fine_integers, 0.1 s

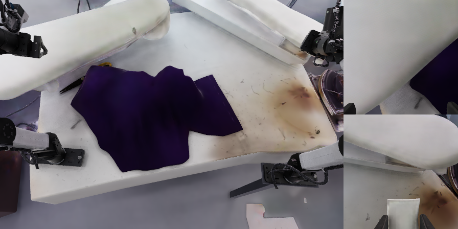R 405 -463 294, 67 -21 -71, -37 -93 -7, 32. L 281 500 320, 48 0 -88, -2 -100 -2, 94. Camera -187 -3 899, 42 2 -91, 8 -100 1
40506,-46323,29390,27744,-5775,11671,3232,28111,50033,31971,-30348,427,-7692,9390

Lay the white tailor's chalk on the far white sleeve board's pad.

43258,-48901,27808,27727,-5586,10238,2502,28112,50022,31988,-30351,429,-7705,9400
